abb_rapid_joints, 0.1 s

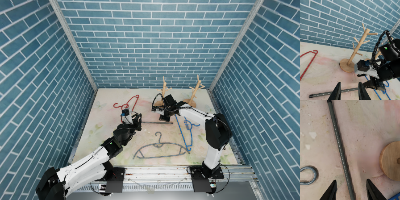R joints 33 106 79 -35 -12 -42, 359 -37 103, 25 40 -88, 96 -25 16, 42. L joints -45 49 26 16 -22 -27, 274 119 259, 91 -40 -12, -32 -86 41, 26. Camera -124 65 892, 63 -2 -77, -2 -100 2
T_ROB_R: MoveAbsJ [32.6,106.4,78.6,-35.3,-12.2,-42.4], vmax, fine, tool0;
T_ROB_R: g_MoveTo 42.5;
T_ROB_L: MoveAbsJ [-45.1,48.8,26.1,16.0,-21.8,-26.9], vmax, fine, tool0;
T_ROB_L: g_MoveTo 26.1;

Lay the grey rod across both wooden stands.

T_ROB_R: MoveAbsJ [35.9,113.6,91.0,-48.9,-10.0,-44.9], vmax, fine, tool0;
T_ROB_L: MoveAbsJ [-44.0,41.5,25.1,8.0,-20.0,-28.9], vmax, fine, tool0;
T_ROB_L: g_MoveTo 25.6;
